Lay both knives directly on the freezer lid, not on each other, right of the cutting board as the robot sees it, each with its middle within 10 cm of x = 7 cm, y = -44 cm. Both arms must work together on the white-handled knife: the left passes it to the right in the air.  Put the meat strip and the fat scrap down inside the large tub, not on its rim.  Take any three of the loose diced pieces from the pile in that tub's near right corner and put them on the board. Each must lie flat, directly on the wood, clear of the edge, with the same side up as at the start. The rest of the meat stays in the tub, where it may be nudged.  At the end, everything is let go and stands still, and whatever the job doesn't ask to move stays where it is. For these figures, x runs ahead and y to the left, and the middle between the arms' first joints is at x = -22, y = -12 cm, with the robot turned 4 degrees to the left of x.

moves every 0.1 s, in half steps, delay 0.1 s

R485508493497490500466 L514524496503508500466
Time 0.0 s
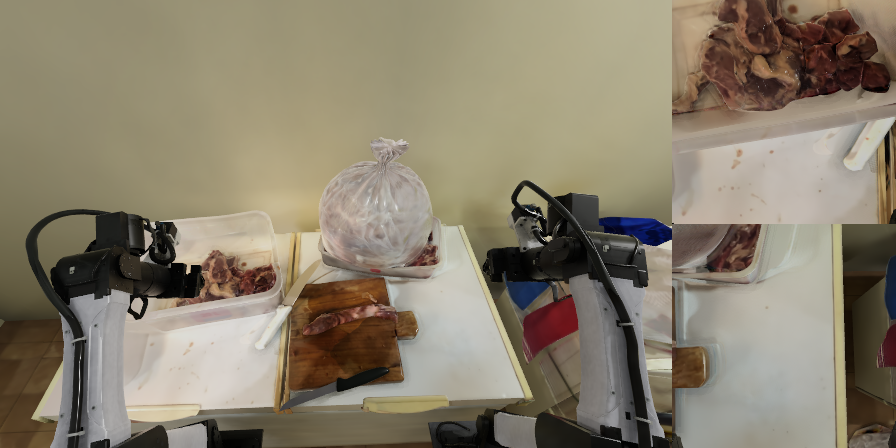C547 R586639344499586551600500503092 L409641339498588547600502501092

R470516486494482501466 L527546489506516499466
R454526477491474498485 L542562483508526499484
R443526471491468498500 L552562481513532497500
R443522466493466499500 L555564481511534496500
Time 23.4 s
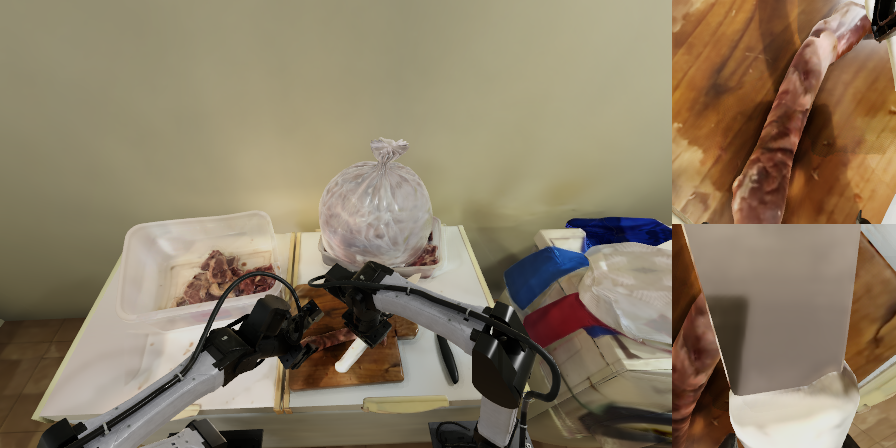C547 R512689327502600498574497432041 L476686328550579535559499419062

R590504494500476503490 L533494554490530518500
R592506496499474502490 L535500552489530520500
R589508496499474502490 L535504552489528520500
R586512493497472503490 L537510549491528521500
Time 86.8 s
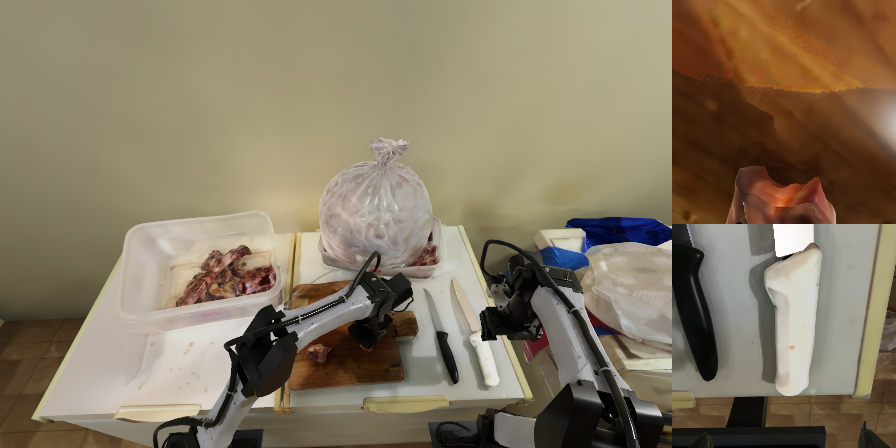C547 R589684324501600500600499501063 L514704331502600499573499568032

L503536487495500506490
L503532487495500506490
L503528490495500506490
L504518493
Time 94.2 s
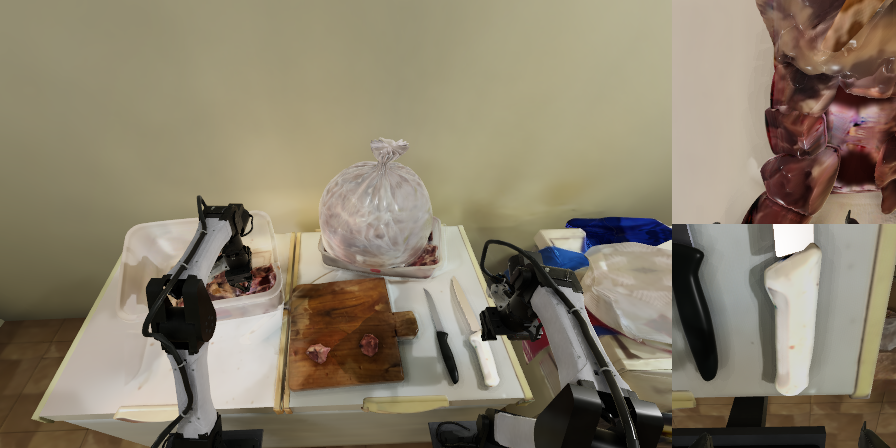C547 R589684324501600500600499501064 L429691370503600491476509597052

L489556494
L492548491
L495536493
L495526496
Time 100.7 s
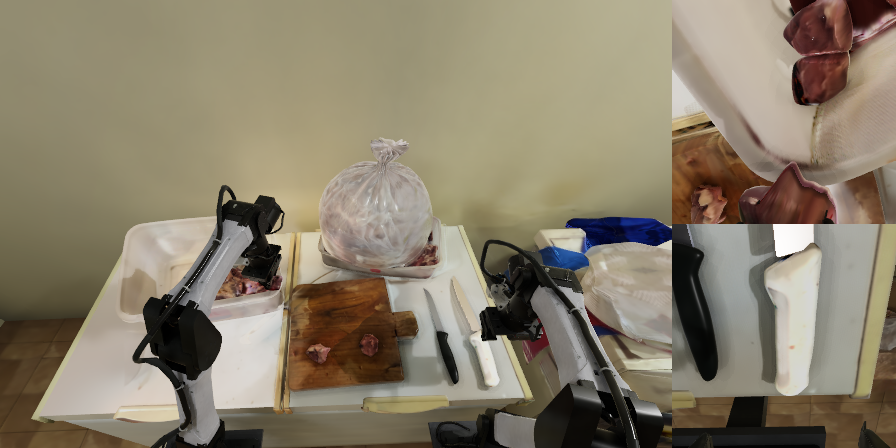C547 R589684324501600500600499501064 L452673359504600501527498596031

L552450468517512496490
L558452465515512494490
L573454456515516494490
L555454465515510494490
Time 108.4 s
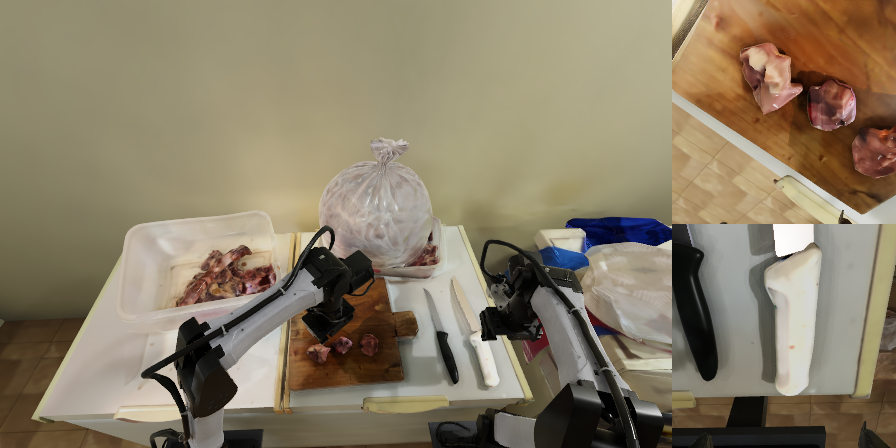C547 R589684324501600500600499501064 L489675323498600495573505568046

hold
hold
hold
hold
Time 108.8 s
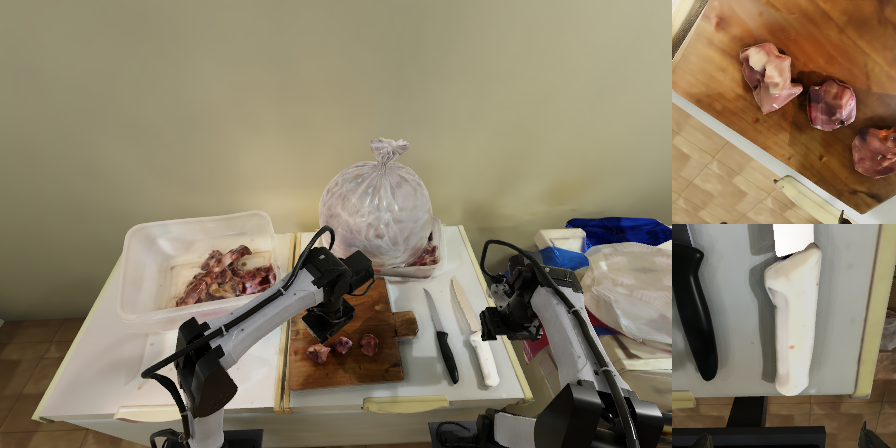C547 R589684324501600500600499501064 L489675323498600495573505568046

done
